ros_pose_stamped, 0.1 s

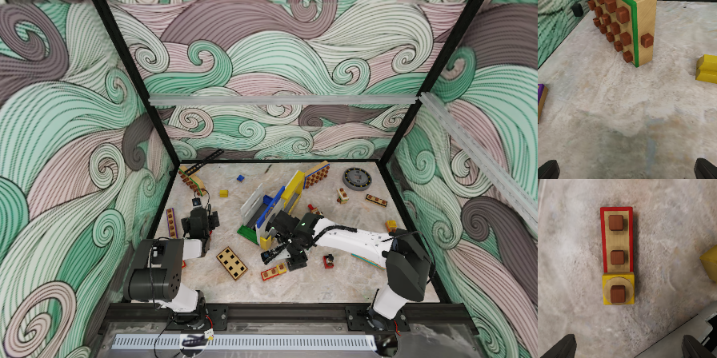R 173 -5 83, -4 22 -98, 94 34 3, 75. L 366 360 60, 80 32 -52, 32 -94 -9, 95. Camera -116 52 876, 65 1 -76, 0 -100 -1
right_pose: {position: {x: 0.1734, y: -0.0048, z: 0.0835}, orientation: {x: -0.570, y: -0.814, z: -0.077, w: 0.080}}
right_gripper: {position: 0.0754}
left_pose: {position: {x: 0.3664, y: 0.3596, z: 0.0599}, orientation: {x: -0.863, y: -0.118, z: -0.477, w: 0.119}}
left_gripper: {position: 0.0953}

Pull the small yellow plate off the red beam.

right_pose: {position: {x: 0.1649, y: 0.0017, z: 0.0762}, orientation: {x: -0.563, y: -0.817, z: -0.072, w: 0.103}}
right_gripper: {position: 0.0759}
left_pose: {position: {x: 0.3665, y: 0.3596, z: 0.0601}, orientation: {x: -0.862, y: -0.118, z: -0.478, w: 0.119}}
left_gripper: {position: 0.0960}
